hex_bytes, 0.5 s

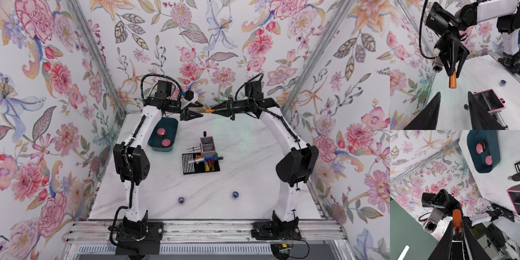R 94 532 553, -96 27 8, 19 84 -51, 15. L 29 534 551, 97 23 3, -3 26 -97, 49. Camera 882, 1 77 63, 100 -1 0

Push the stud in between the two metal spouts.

800800800800800800FFF80E7F88B77FA7F281077D
